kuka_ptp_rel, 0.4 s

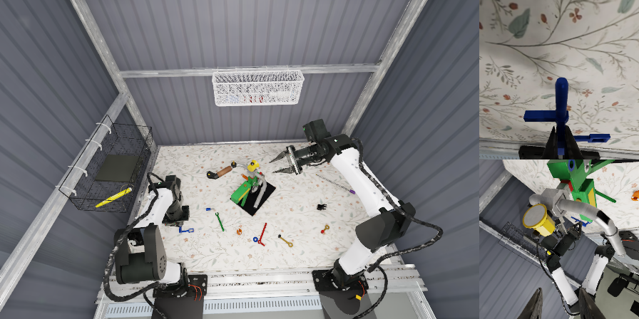R joints 18 99 105 -66 -53 88, 323 -58 316, 4 86 -51, -79 -28 -54, 36. L joints 4 85 56 -67 -1 -2, 214 325 76, -9 2 -100, 11 -99 -3, 8. Camera -118 74 898, 64 -1 -77, -3 -100 -1

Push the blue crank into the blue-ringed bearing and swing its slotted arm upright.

R: PTP_REL {A1 2.23, A2 -3.88, A3 -6.28, A4 9.14, A5 5.59, A6 -2.42}
R: GRIP(36.2)
L: PTP_REL {A1 -3.64, A2 -3.13, A3 6.11, A4 -1.55, A5 2.15, A6 -9.04}
L: GRIP(0.0)
